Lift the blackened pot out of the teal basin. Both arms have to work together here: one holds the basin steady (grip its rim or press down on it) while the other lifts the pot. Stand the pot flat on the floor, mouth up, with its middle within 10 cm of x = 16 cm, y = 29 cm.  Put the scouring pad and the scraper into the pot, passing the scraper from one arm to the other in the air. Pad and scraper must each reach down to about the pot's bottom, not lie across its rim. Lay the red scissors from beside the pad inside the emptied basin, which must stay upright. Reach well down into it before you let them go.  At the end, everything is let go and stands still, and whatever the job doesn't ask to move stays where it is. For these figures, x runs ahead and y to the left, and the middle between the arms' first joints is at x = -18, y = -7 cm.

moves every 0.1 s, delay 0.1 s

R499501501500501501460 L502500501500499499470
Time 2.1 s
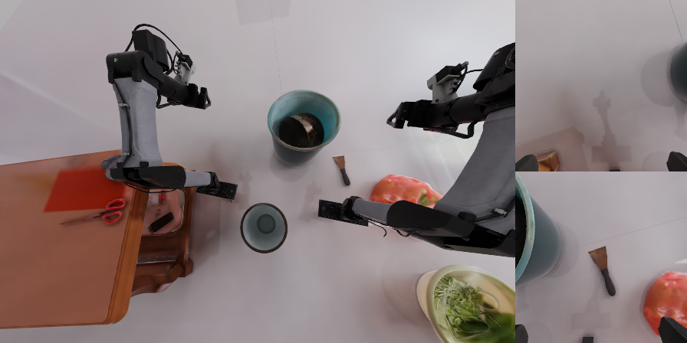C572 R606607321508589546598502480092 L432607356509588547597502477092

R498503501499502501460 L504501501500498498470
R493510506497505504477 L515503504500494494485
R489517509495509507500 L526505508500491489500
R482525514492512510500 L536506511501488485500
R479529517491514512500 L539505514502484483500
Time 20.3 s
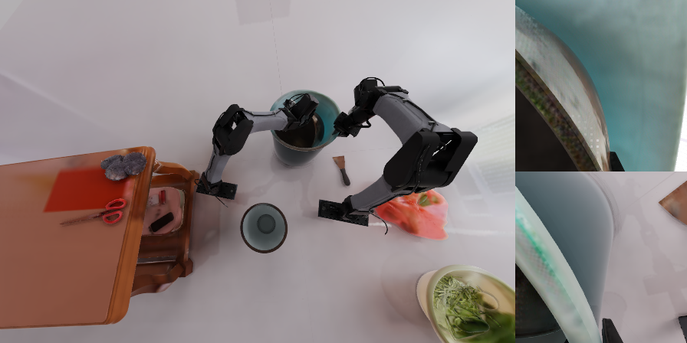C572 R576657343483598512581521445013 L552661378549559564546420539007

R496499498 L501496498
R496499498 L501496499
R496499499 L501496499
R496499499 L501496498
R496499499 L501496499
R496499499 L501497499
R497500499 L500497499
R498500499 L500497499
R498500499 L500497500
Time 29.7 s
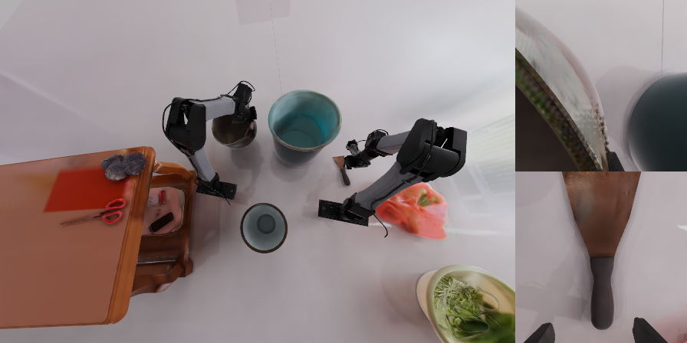C572 R611705318499600501599501513056 L476674382521590537597476504007

R501503497 L469559469484502517494
L469559468483502518494
L468556466483502518494
L468560465482502518494
L468559466483502518494
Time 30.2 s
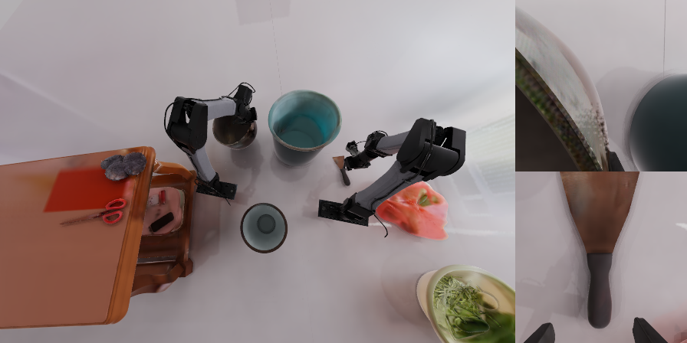C572 R611706317499600501599501513056 L476676382521590537597476504007

L468558466483502518494
L468554465483502518494
L468557464483502518494
L468557465483502518494
L468556465483502518494
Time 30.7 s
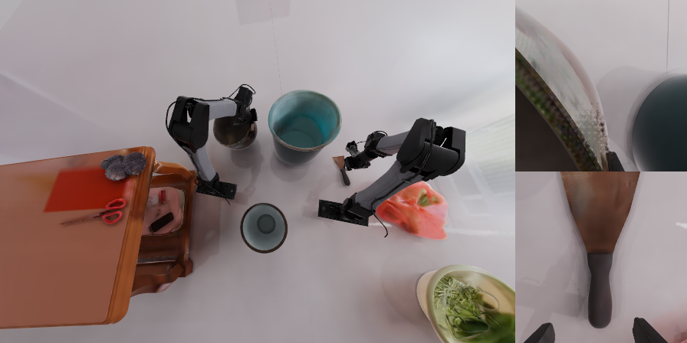C572 R611706317499600500599501513056 L476679382521591537597476504007

L468554464482502518494
L468551464483502518494
L467556463483502518494
L467556463483502518494
L469556464483502516494
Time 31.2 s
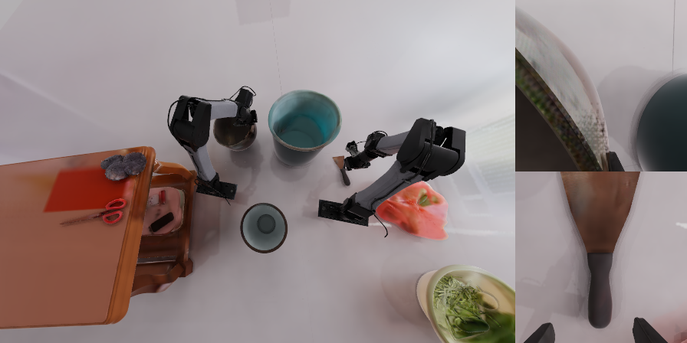C572 R611706317499600500599501513056 L474684381518592535598479503007

L473549468484501514494
L475542472486501513494
L475540472487501513494
L474540469486501513494
L473542467485501514494
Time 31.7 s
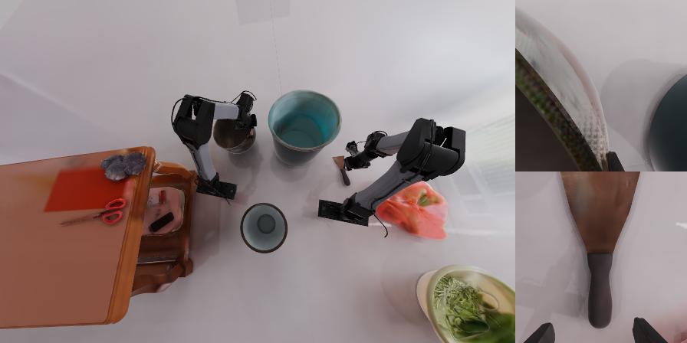C572 R611706317499600500599501513056 L474687380518593533598480504007

L472545464484501514494
L472545464483501515494
L473543465484501514494
L473539466484501514494
L474536467485501514494
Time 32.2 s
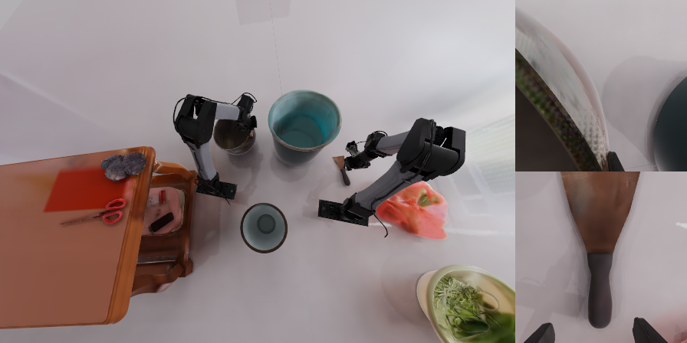C572 R611706317499600500599501513056 L473690379517594531598481504007

L474535467485501513494
L474535467485501513494
L474535467485501513494
L475533469486501513494
L479524472488500510494
L485516477490500507494
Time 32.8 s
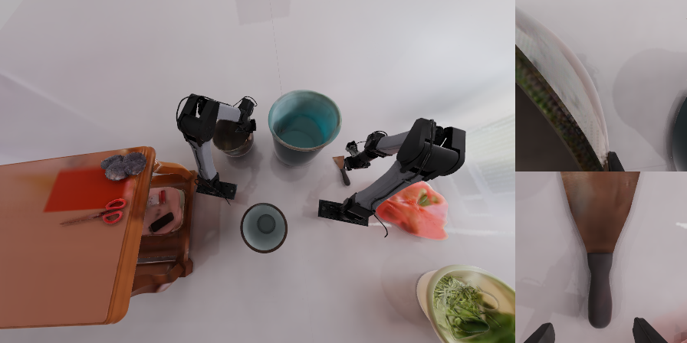C572 R611706317499600500599501513056 L469696376509596527599489503007

L490511480491499504494
L493507484492499503495
L496505487494499501495
L497503490495499501495
L499501494497499500495
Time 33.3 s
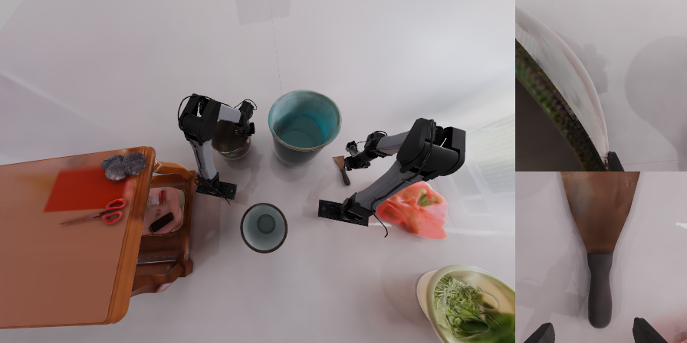C572 R611706317499600500599501513056 L466699372505598521600494503007

L501499497
L502499499
L502499500
L502499500
L502499500
L502499500
L502499500
L502499500
L502499500
L502499500
L502499500500499499535
L502499500500499499535
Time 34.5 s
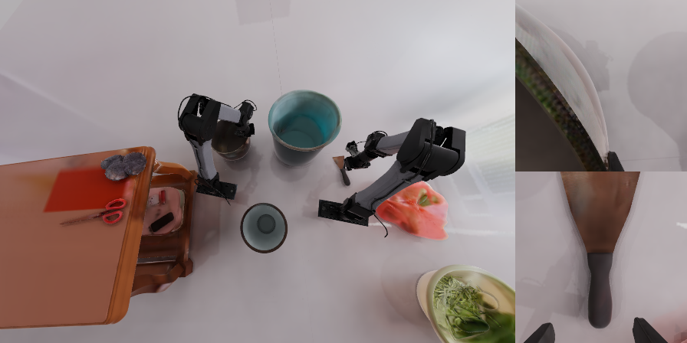C572 R611706317499600500599501513056 L466699371505598520600495504017

R503508504501501499500 L503499501500500499523
R507517509503502498500 L504498504
R510527514505502498500 L504498505502501498500
R513531520507503497500 L504498505502501498500
R513531520507503496500 L502488500500501499500
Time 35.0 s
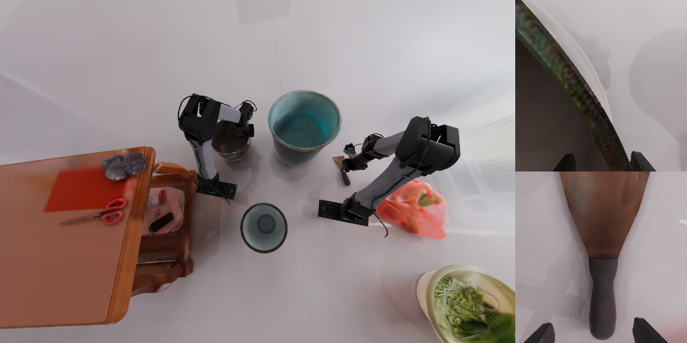C572 R611714316498600498599502513056 L465699370504598518600495505040

R513529519506502496500 L500479494499501500500
R512523519506502496500 L497467488497501500500
R512518519506502497500 L495457483497501501500
R509513516505502498500 L497453482497502500500
R508511512504502498500 L499454481496503499500
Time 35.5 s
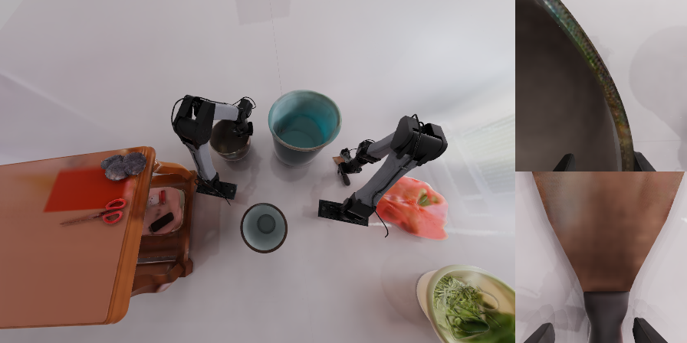C572 R611726316498600497599502512056 L464688368503598517600496505040

R507506512504501498500 L502456480496506496500
R508502512504501498500 L505457479495508494500
R508501513504501498500 L510457478495512491522
R508501513504501498500 L515456479495515489522
R508501513504501498500 L519457478495519487512
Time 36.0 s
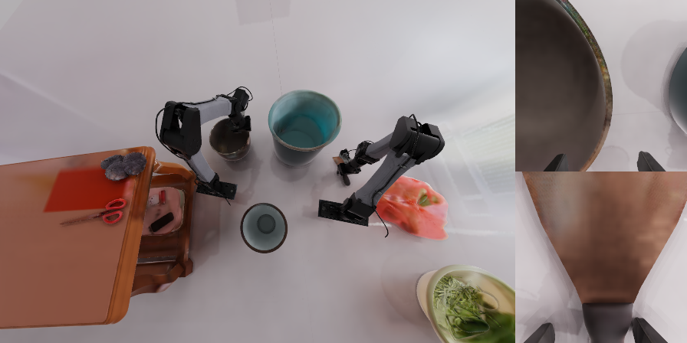C572 R611727315498600497599503512056 L466672364510598515599489499061

R508501513504501498500 L520460478495520486500
R508501512504501498500 L516470480496517488500
R508501513504501498460 L515474483496515488500
R508501513504501498460 L514477485497514489500
R507501512503501498463 L514476489499513489500
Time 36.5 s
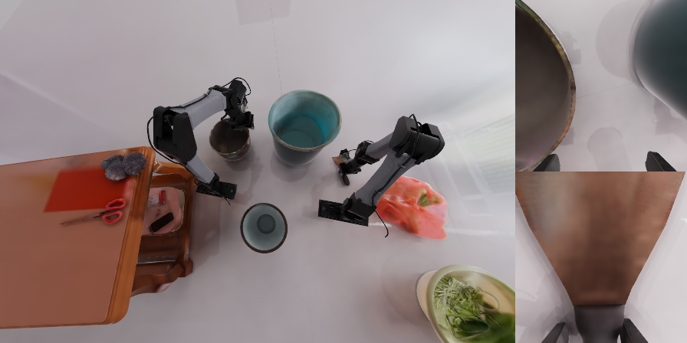C572 R611727316499600498599501512028 L472661359525597508596477484062

R506501510503501499473 L513477491500512489500
R505501509503501499473 L510480492500510490500
R503501506502501499473 L508482495501508492500
R502501505 L507484497501506493500
R502501505 L507483500502505494500
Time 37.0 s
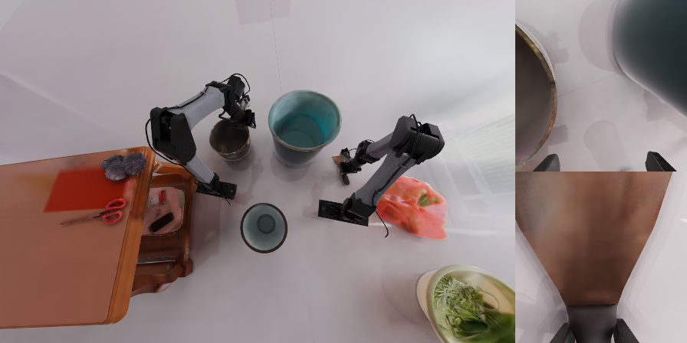C572 R612727317499600498599501512028 L475657358532595505593470477062

R502501505 L507482501503505494500
R502501505 L506483501503505494500
R502501505 L505487499502504494500
R502501505 L504489498502504495500
R502501504 L503490498502503496500
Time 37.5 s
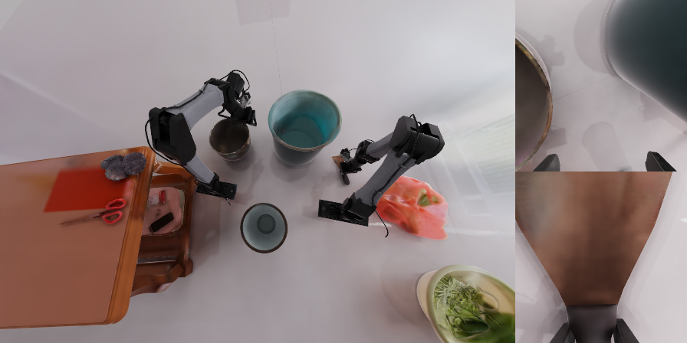C572 R612727317499600498599501511028 L476654359534594506591468475062

R502501504 L503490498502503496500
R502501504 L503490498502503496500
R502501504 L503491498502503496500
R502501504 L503492498501503496500
R502501504 L502495499501502498500
R502501504 L501499499
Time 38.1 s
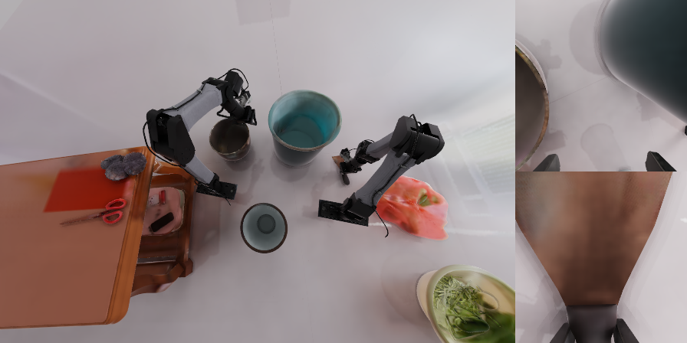C572 R612727317499600498599501511028 L476652359537593507590466472062

R502501504
R502501504
R502501504
R502501504
R501497503 L503497497499503498500
R500493502501500500490 L505494495498505496500
R498481499500501501490 L511486488497511491500
